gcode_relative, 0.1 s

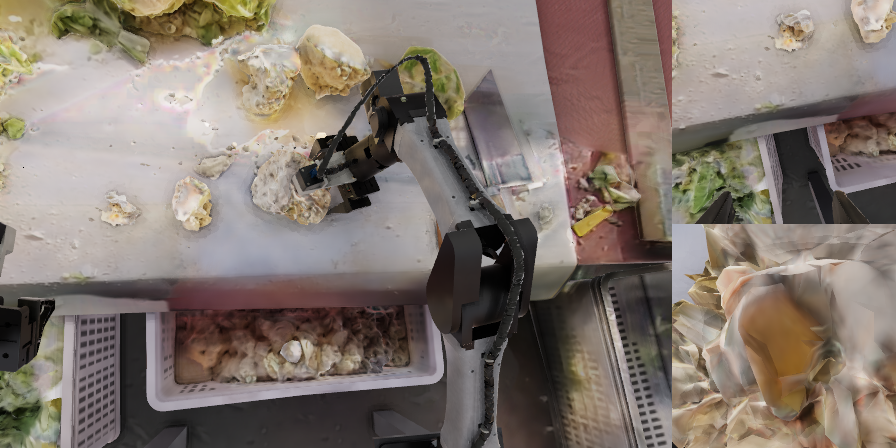R 448 -61 18, -14 54 -83, 93 37 8, 87. L 251 313 194, 39 -8 -92, -17 -99 1, 57. Camera 201 39 771, 23 -16 -96, -5 -99 15

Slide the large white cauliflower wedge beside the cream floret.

T1 G91 G1 X-2.3 Y1.8 Z0.2 A0.1 B0.2 C0.2 S87.9
T2 G91 G1 X0.0 Y0.0 Z0.0 A0.0 B0.0 C0.0 S57.3
